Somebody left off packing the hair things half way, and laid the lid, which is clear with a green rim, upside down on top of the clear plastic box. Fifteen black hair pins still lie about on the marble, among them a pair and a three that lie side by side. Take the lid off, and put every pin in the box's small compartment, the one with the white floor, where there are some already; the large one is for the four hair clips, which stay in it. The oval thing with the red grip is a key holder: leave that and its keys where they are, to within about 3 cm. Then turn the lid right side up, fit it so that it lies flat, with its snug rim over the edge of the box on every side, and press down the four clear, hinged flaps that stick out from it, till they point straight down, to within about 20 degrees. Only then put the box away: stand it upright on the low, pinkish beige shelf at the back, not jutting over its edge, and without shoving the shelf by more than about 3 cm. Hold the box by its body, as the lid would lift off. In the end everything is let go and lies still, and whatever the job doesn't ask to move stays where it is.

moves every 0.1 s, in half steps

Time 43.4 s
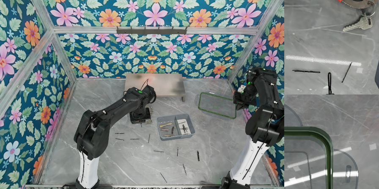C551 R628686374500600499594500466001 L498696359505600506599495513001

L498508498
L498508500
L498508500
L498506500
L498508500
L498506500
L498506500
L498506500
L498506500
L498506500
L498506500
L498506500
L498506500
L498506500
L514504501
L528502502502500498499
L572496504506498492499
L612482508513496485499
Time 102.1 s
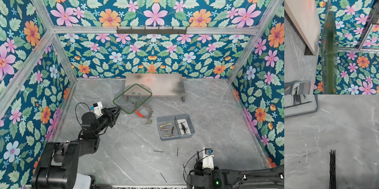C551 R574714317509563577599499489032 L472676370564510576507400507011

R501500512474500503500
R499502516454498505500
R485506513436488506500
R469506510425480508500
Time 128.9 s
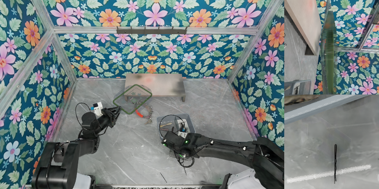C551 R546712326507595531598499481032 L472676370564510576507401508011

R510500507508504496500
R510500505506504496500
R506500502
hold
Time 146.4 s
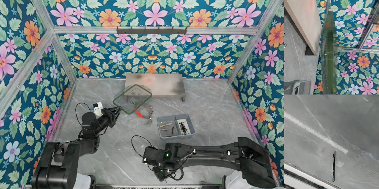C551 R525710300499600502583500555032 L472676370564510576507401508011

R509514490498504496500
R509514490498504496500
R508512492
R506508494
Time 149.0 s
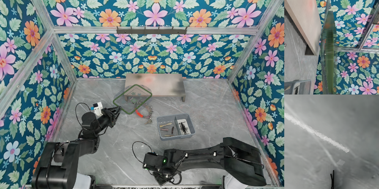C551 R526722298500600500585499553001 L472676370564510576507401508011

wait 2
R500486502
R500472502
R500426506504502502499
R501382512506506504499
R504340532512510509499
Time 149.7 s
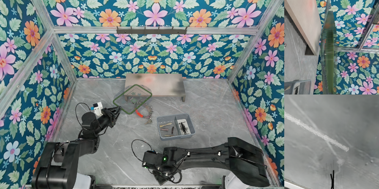C551 R525714298500600501585500552001 L472676370564510576507401508011

R517320549515512511499
R546342579516516507499
R570374602516518503499
R589412629516516501499
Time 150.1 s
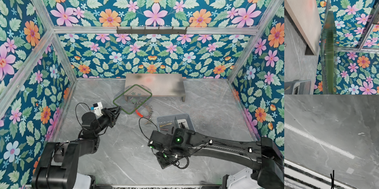C551 R528692312492599508591504542001 L472676370564510576507401508011

R592434641520512503499
R588444651522506507499
R579446655523502511499
R566444648523498513499
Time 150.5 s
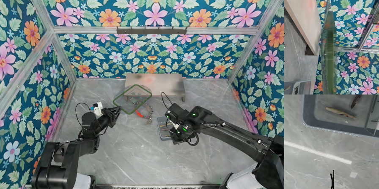C551 R544688336493599515596503529001 L472676370564510576507401508011

R552446641523494513499
R528458604517490511499
R514470573514488509499
R500474538510486507499
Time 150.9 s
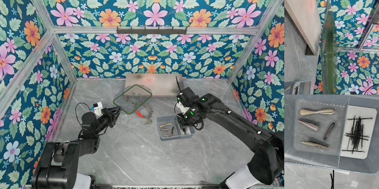C551 R551685351491597521596503528001 L472676370564510576507401508011

R495472522510488507499
R491470516508492506499
R493472514508494506499
R493472514508496506499
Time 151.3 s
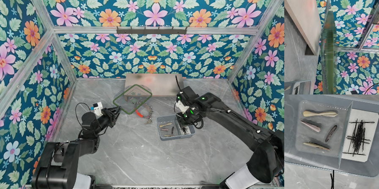C551 R550685352489597521595504531001 L472676370564510576507401508011

R495474512508496506499
R497478510506498504499
R498484506506498504499
R500488502
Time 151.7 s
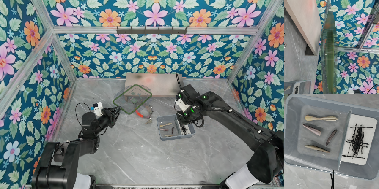C551 R550683354488597523595504532001 L472676370564510576507401508011

R500492500
R500492500
R500492500
R500494500
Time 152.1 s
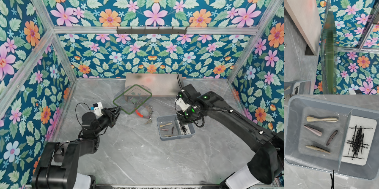C551 R550682354487596524594505533001 L472676370564510576507401508011

hold
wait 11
R508510506498500498499
R515520513
R536546536492498492499
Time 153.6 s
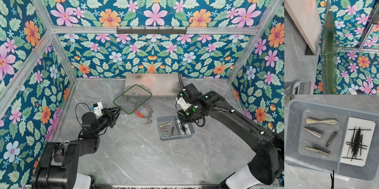C551 R551681355486596525595505532001 L472676370564510576507401508011

R551572551487496487499
R553610557483492483500
R545632555483490485500
R524638537491488489500
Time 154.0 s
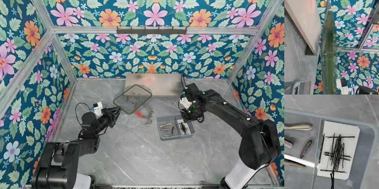C551 R560697363493598517595502531001 L472676370564510576507401508011

R509638523496490494499
R499608514500492496499
R497576518502494498499
R497542518504496498499
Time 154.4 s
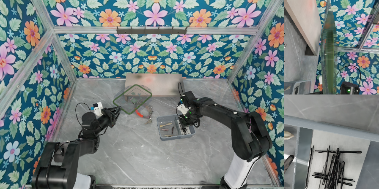C551 R560711365493598516594501533001 L472676370564510576507401508011

R499528510
R502524500498496496514
R504524494494496496513
R507524490494498496510
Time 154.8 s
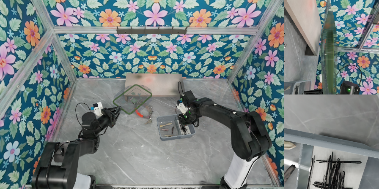C551 R559712367492598519594501534013 L472676370564510576507401508011

R507524488492498496500
R507522488494498496500
R504514492496498496500
R504506496
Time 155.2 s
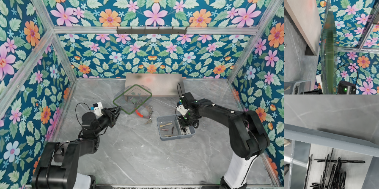C551 R560714366493598516594501534013 L472676370564510576507401508011

hold
hold
R500482500
R500466498
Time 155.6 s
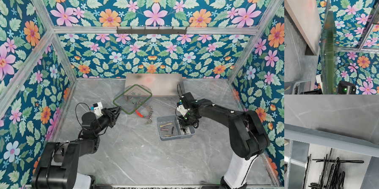C551 R560715365494599516594500535013 L472676370564510576507401508011

R502416496498498502500 L510498499507506510490
R502368498498494504500 L522496495517510519490
R510336499497464518500 L542490492541520546490
R525328489490436531500 L563486490562530570490
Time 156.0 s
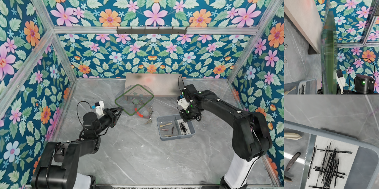C551 R561699369491598515591502542013 L476676369567511573519402497011

R548354475494414544487 L569484490583538587490
R554382465499400554487 L567484490597542596490
R551404455515394561500 L561488487607546596490
R540402460532394570500 L561496485611548596490
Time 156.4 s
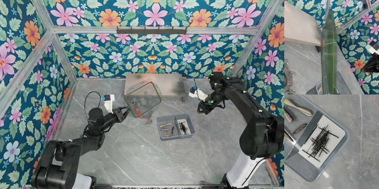C551 R576684369465593508566518573000 L485672368576511564552431450011

R534398472552402569500 L559502485615550593490
R531392480566414568500 L561506483617550589490
R519406483559434555500 L561506483623552585490
R507420486548452545500 L561508481626552579490
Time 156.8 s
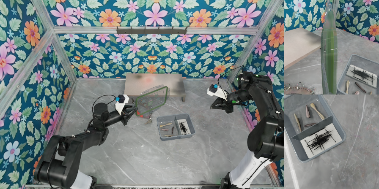C551 R587672368440579515532507594000 L494671367585513551552496415011

R487444485530468532500 L559510481628554573490
R475460487517478525500 L559512479630554567490
R475468487507488518500 L561516477633556562490
R479472489501494516500 L563518478633558558490
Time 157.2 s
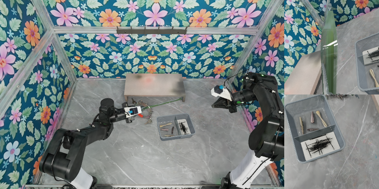C551 R587669368434573515521499598000 L503671366592514537520563425011

R480474491499498514500 L567522476635558550490
R482476493497500514500 L572524474636558544490
R484480493497500512500 L584538471612550534490
R490486495497502510500 L594546469591542525490
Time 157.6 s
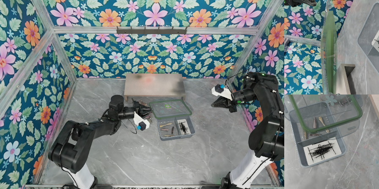C551 R585666367430570514520500598000 L516674363597516521489597478011

R494494498 L584568473555526517490
L567582484531512510490
L536574498516502505490
L516560505508498500490
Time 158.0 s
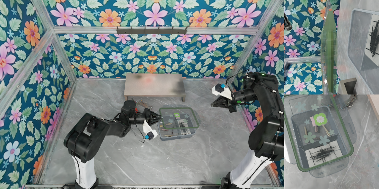C551 R584666367429569514520500598000 L526685360597519514482598496011

L502534504
L500518500
L500510496
L498512496
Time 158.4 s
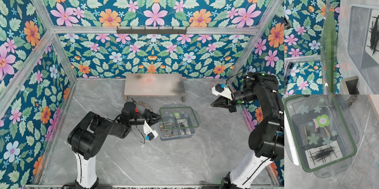C551 R584666367429569514520500598000 L526686361597516516484599500011

L498518494494500504490
L498520494494500504490
L498518494494500504490
L498516496494500504490
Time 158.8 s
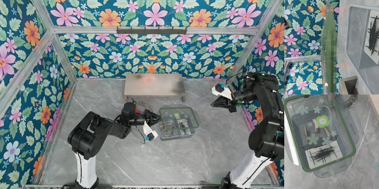C551 R584666367429569514520500598000 L526687360597517516483599500011

L500512496
L500508498
L500508498
L500506498
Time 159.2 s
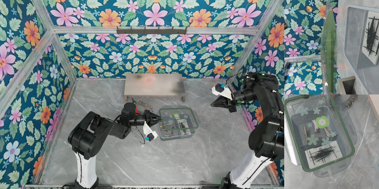C551 R584666367429569515520500598000 L526688360597518515482598498011

L500504498
hold
hold
hold
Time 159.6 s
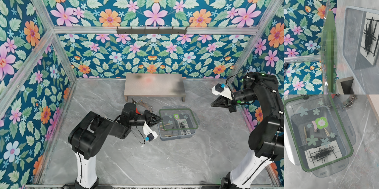C551 R584666367429569515520500598000 L526689360597518515482598497011

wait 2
L500504500500500498490
L500510500500500496490
L498526500499502490490
L496536502499502484490
L496538502501504482490
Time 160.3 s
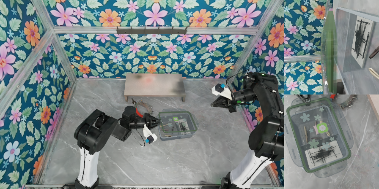C551 R584666367429569515520500598000 L526696360597517515483598495011

L496528500503504480490
L496516498503504486490
L494512498499502490490
L494506498498502494490
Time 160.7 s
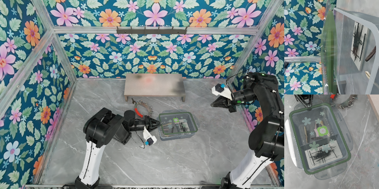C551 R584666367429569515520500598000 L527700360598511514490599497011

L494502498
L494500498
L494500498
L494500500
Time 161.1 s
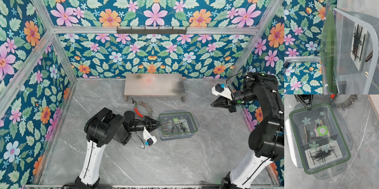C551 R584666367429569514520500598000 L527700359599510514490599497011

L494500500
L496500500
hold
hold
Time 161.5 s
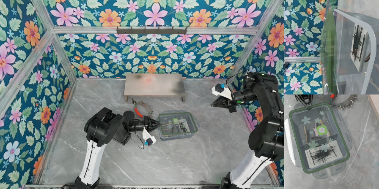C551 R584666367429569514520500598000 L526700359599509513491600496011

hold
hold
hold
hold
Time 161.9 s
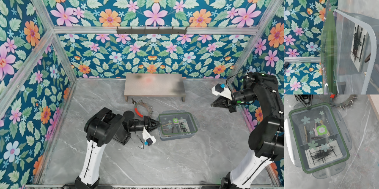C551 R584666367429569514520500598000 L526700359599509513491600496011

hold
hold
L496500502
L494502504
L494502504500500500514
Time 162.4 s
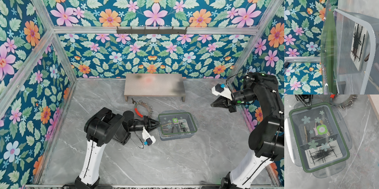C551 R584666367429569514520500598000 L525700360599509513491600496011

L496502504500500500509
L500502502500500502507
L500500500
hold
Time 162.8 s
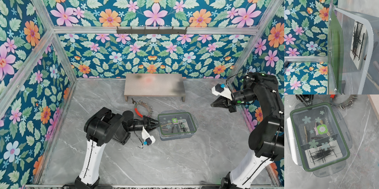C551 R584666367429569514520500598000 L525701360599509513491600496020

hold
L494500500
L486500497
L472498496
L462496494
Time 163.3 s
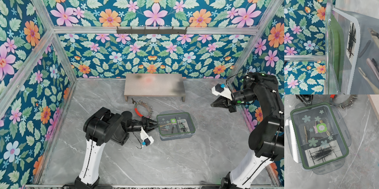C551 R584666367429569514520500598000 L522703359598511514490599494020

L458488494
L458480492506502496500
L464468492508502496500
L470460492508502496500
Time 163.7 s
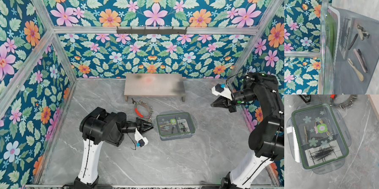C551 R584666367429569514520500598000 L515704359598512515489599491020

R490506503498496498500 L486436495490498499500
R479514509498494498500 L498422498470492504500
R455534521494488496500 L523424489443482511479
R432552534492484496500 L539444482421470518479
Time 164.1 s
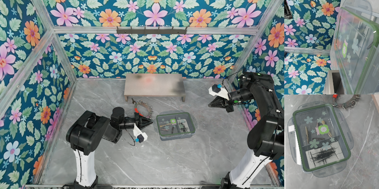C551 R580669368429570510516502599000 L515690358598514517490598481003

R417568543490480493500 L558486469402460527493
R415572549490480491500 L562516467392450534500
R417568553493482490500 L560530473394438540500
R419560559497482490500 L555532475399428544500
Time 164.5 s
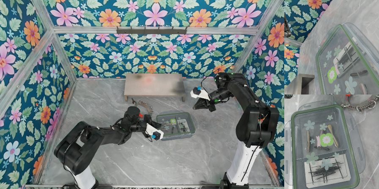C551 R565682373431572494503512599000 L528688350591536521484576437000

R417558559498482492500 L558532473411418549500
R417558557496482492500 L558530471421410552500
R417560551494482492500 L562536469441412549500
R419558548492482492500 L564552474455416546500
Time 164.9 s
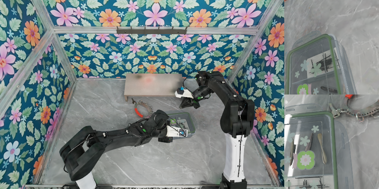C551 R551693382435574484492514599000 L545689342573562529496546411000

R438542531492486494500 L539566486472436536500
R457528518492490494500 L514558497484454527500
R482508503494496496500 L493526510495468514500
R494496500 L495496520502478504500
